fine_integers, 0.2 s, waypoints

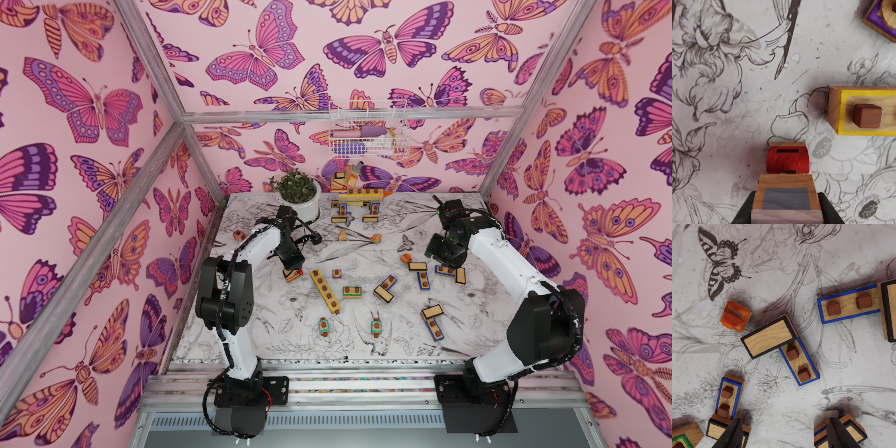R 333 -245 147, 25 5 -97, -48 -86 -16, 48. L 369 202 72, 12 -17 -98, -87 -49 -2, 31. Camera -121 59 908, 62 1 -79, -1 -100 -2
33330,-24482,14750,-29084,7792,-3496,4828,36926,20210,7152,26265,-15407,2872,3088

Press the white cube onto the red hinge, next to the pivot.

33353,-24475,14755,-29077,7787,-3512,4940,36830,20175,7032,26265,-15424,2838,0
